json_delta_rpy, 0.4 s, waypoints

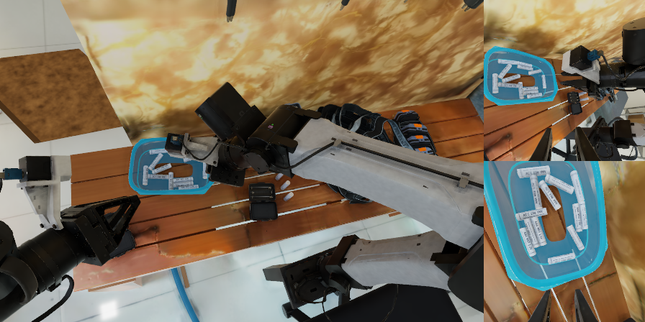R 285 -125 88, 29 21 -93, 88 -43 18, 25. L 217 39 192, 47 -76 -45, -33 -63 70, 24. Camera 89 -30 615, 32 -26 -91, -32 -93 16

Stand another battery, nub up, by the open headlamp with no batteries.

{"right": {"position": {"x": 44.1, "y": 80.2, "z": -9.8}, "rotation": {"roll": -6.2, "pitch": 4.1, "yaw": 31.4}}, "left": {"position": {"x": -0.2, "y": 0.0, "z": 0.0}, "rotation": {"roll": 0.0, "pitch": 0.1, "yaw": 0.0}, "grip": 0.27}}
